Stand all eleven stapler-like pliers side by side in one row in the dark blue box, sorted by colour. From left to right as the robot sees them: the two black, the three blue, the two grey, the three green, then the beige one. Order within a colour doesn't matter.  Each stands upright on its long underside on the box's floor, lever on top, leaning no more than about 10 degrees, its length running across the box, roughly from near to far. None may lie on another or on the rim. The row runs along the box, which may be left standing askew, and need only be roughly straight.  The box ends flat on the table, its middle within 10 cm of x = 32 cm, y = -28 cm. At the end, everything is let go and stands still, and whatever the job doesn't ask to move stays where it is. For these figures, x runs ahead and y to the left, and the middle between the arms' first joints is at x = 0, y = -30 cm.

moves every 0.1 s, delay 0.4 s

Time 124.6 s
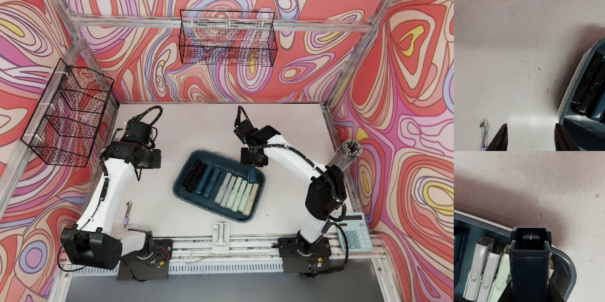C558 R531714363500598518600501495025 L437698356499592540600500503045

R471492493504512500490
R471496494503513500490
R470499494503514500490
R463501494503515500490
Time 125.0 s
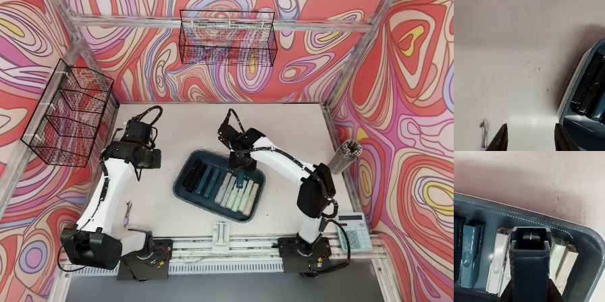C558 R520714358503599516599500485025 L437698356499592540600500503045

R471500496503512500490
R479506504504510500490
R486510511504509500490
R487513516504508501490
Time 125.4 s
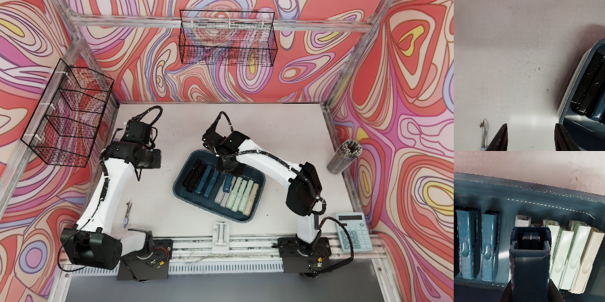C558 R510715353505599514597499476025 L437698356499592540600500503045

R486513517504506501490
R485509516505505502490
R487501516506504504490
R489499516506503504490
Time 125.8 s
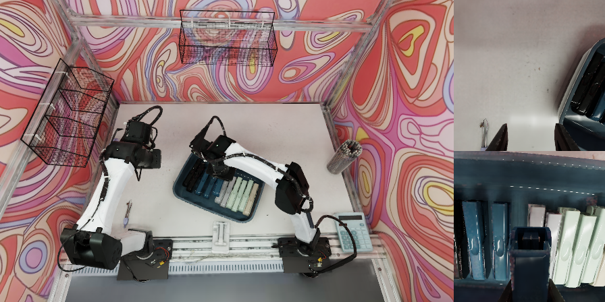C558 R503719351508599512595496469025 L437698356499592540600500503045

R491499516506502504490
R491502517506502504490
R492504518506502503490
R492505517505502503490
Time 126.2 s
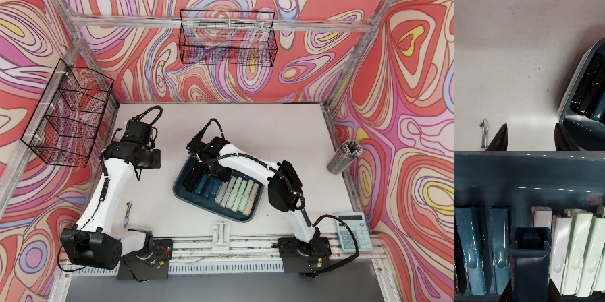C558 R501724352510599510594494466025 L437698356499592540600500503045

R493506517505502502490
R494504515505501502490
R494501513505501502490
R494498511505501502490
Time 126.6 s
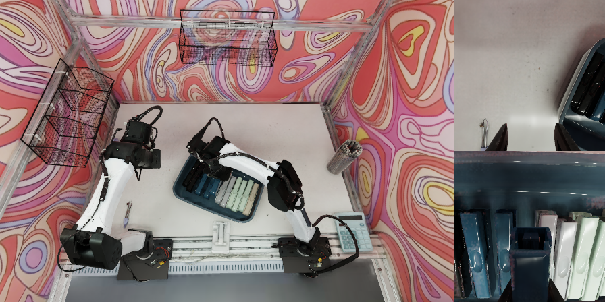C558 R501725354509599511594496465025 L437698356499592540600500503045

R495498511505501502490
R495498511505501502490
R495498510505501502490
R495498510505501502490
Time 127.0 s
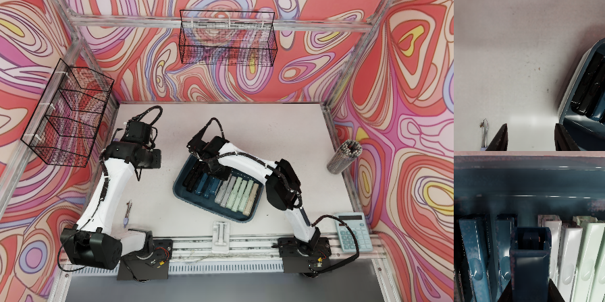C558 R500727355509599511593496464025 L437698356499592540600500503045

R495498510505501502490
R495498510504501502490
R496498510504500502490
R496498509504500501490
R497498509504501501490
R497498508504500501490
R497498508504500501490
R497498508504500501490
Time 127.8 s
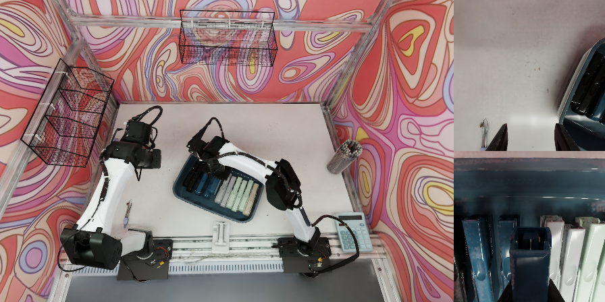C558 R500727356508599512593497464025 L437698356499592540600500503045

R497498508504500501490
R498498508504500500490
R498498507503500500490
R499498506
R499498506
R499498506
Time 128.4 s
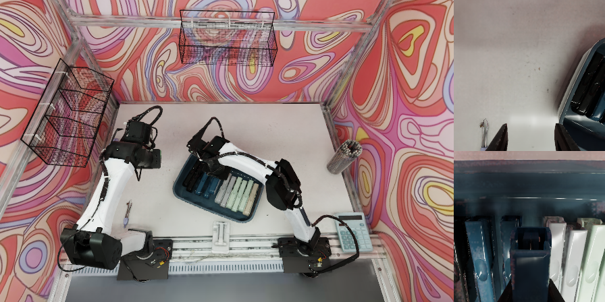C558 R499726356507599512593498464025 L437698356499592540600500503045

R499498506
R499498506
R498499506
R498498505
R498499503
R498498502
R498499502
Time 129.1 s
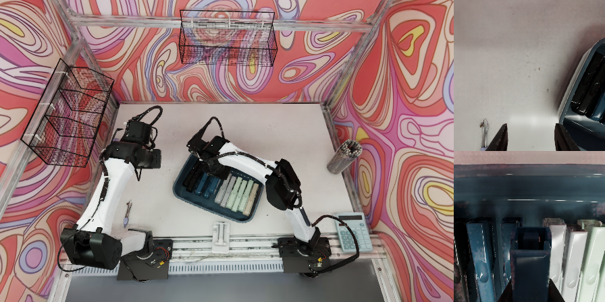C558 R500726357507599513593498464025 L437698356499592540600500503045

R498499502
R499499502
R499499501
R498499501
R499499501
R499499501
R499499501
R499499501
R500504499
R501510497
R502516495
R502516494
R500509495
R498505498
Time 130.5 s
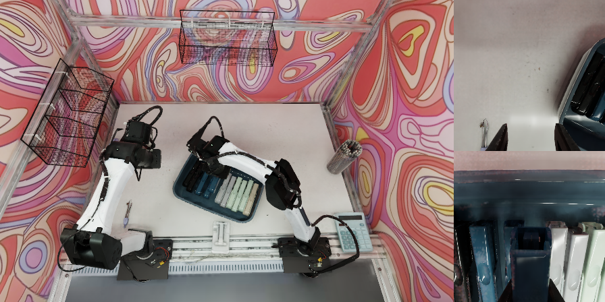C558 R499727358507599515593498464025 L437698356499592540600500503045

R498503498
R499503498
R500505497
R500505497
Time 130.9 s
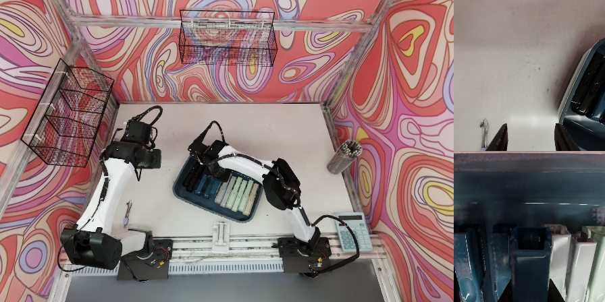C558 R501733357509599514593497464025 L437698356499592540600500503045

R500505497
R500503497
R500500497
R500498497
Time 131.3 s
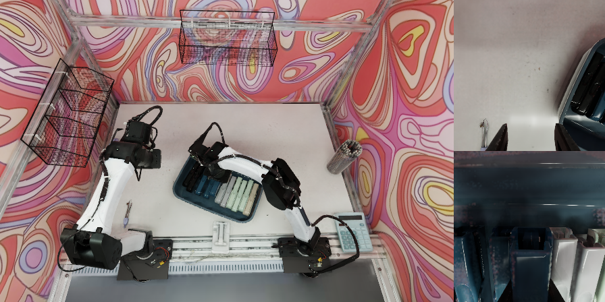C558 R500735357508599514593498464025 L437698356499592540600500503045

R500498497
R500498496
R500498496
R501499496
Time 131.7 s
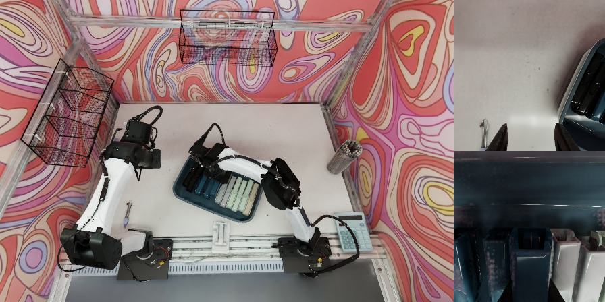C558 R500737357508599514593498464025 L437698356499592540600500503045

R501498496
R501498496
R501498496
R501498496
R501498496
R501498496
R497499498
R493500500
R488500502
R484502504
R485504503
R488506501
R492505500
R495503499
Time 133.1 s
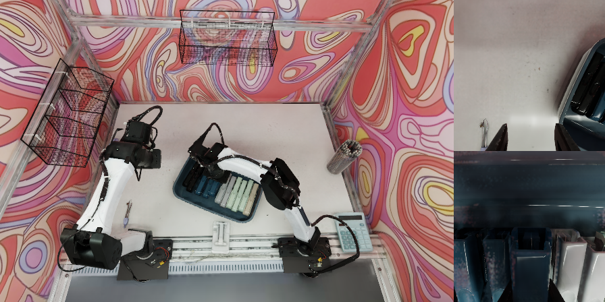C558 R498736358506599515593500464025 L437698356499592540600500503045

R498502498
R498501498
R501503496
R504505495
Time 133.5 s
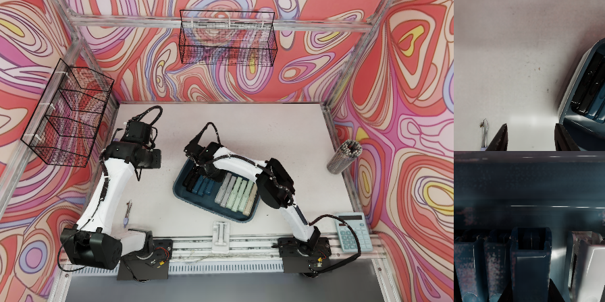C558 R495738359506599516593500464025 L437698356499592540600500503045

R506507494
R508506494
R505503496
R501500498502501503490
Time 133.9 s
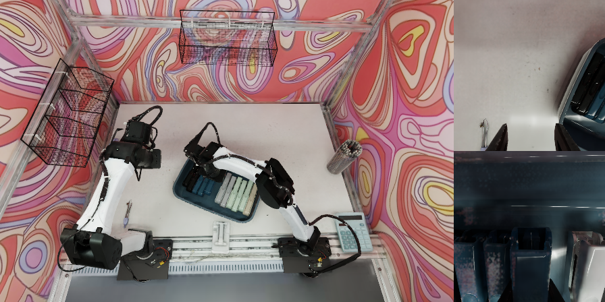C558 R495738359507599515593499464025 L437698356499592540600500503045

R498497501503501504490
R499500501502501503490
hold
hold
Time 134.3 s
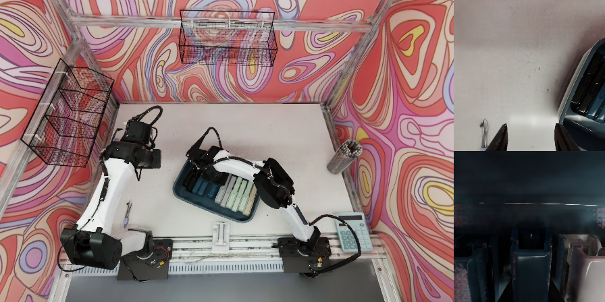C558 R498743357510599513593495464025 L437698356499592540600500503045

R500500500501501501514
R500500500501501501508
R500499500500501501505
R501498498
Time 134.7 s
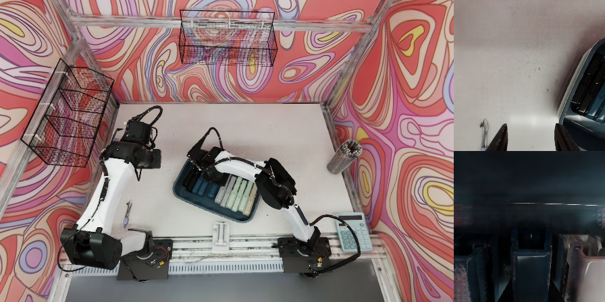C558 R498743357508599514593497464025 L437698356499592540600500503045

R501497498
R500498498
R501498498
R501498498
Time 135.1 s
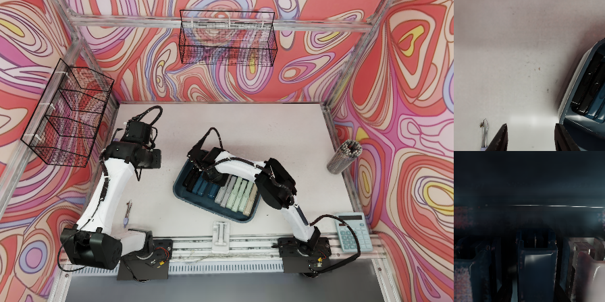C558 R498744358507599515593499464032 L437698356499592540600500503045

R500498498
R500497498
R500497498
R501488498
R501479498
R501465498
R500451498
R511441500502497501500
R525436499503495500500
R542435500505491498505
R553437503507488497505
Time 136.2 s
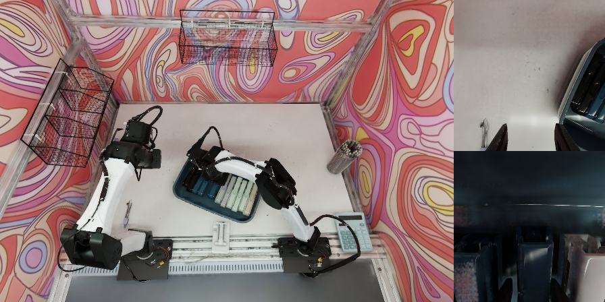C558 R498741358508599515593498464032 L437698356499592540600500503045

R556452503506488495506
R552465503505487495500
R546474503505487495500
R532484501503489496500
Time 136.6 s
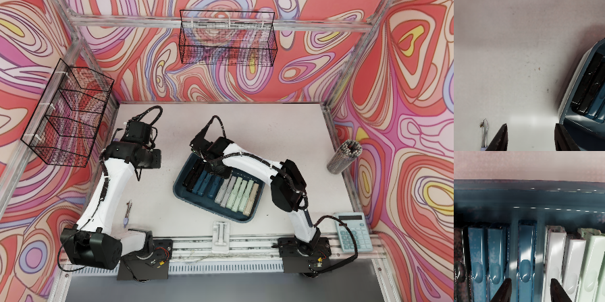C558 R503722359504598520595503468035 L437698356499592540600500503045

R531487503504489497500
R534489505505489498500
R531491504505491499500
R521489506505493500500
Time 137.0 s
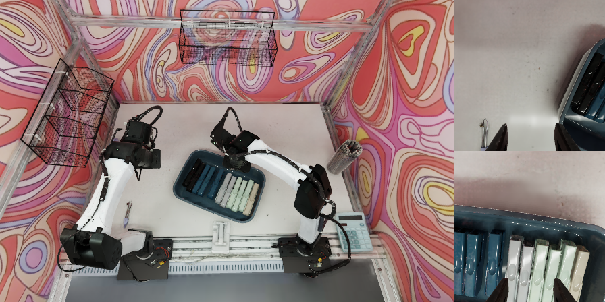C558 R519711360505596526597501476039 L437698356499592540600500503045

R518491507506492501505
R523495507506491501505
R535497507506491500500
R539494510507491501500
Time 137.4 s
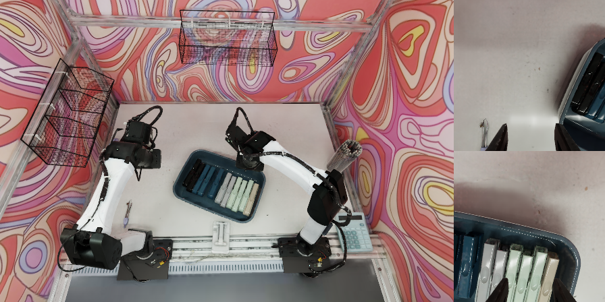C558 R530710361506596528599498483039 L437698356499592540600500503045

R538494510507489501500
R522494509506490502500
R518496508505490502500
R515497508504491503500
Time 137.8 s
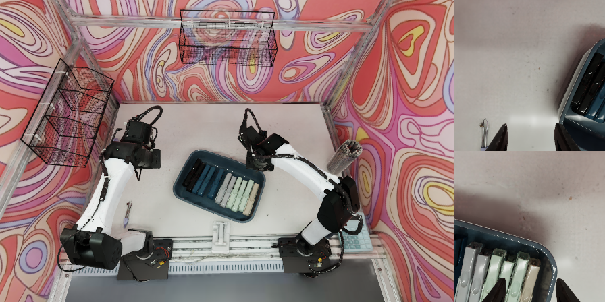C558 R540710361506595532599498488044 L437698356499592540600500503045

R517499506503491503500
R516497506504493503500
R510496505504492504500
R503496505503493504500
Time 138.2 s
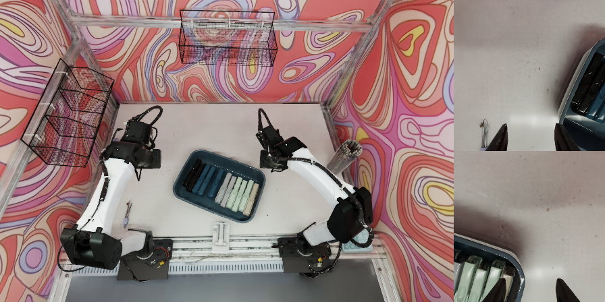C558 R552710363506593536600496493044 L437698356499592540600500503045

R502496505503494504500
R501497505503495504500
R502497504503495504500
R502496504503496504500
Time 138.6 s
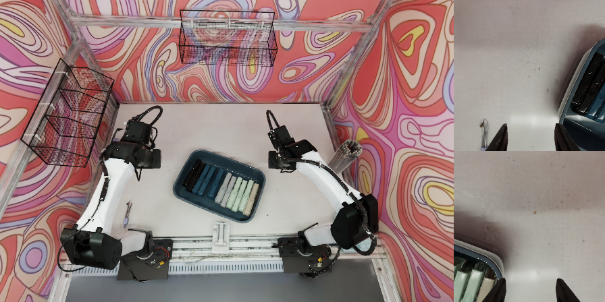C558 R559711364505593537600496497044 L437698356499592540600500503045

R502495504503496504500
R501496504503496504500
R499496504503496504500
R496495503503496503500
